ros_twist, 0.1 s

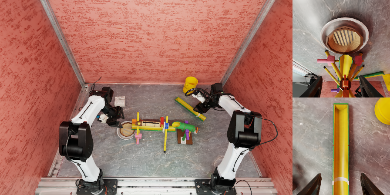R 455 -295 86, 38 32 -87, 67 -74 2, 61. L 310 198 133, -5 -45 -89, 100 -8 -2, 61. Camera -116 61 883, 63 -1 -77, 0 -100 1

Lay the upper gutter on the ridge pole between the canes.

right_twist: {linear: {x: 0.002, y: 0.000, z: -0.004}, angular: {x: 0.00, y: 0.00, z: 0.00}}
right_gripper: {position: 0.061}
left_twist: {linear: {x: 0.000, y: 0.000, z: 0.000}, angular: {x: 0.00, y: 0.00, z: 0.00}}
left_gripper: {position: 0.061}
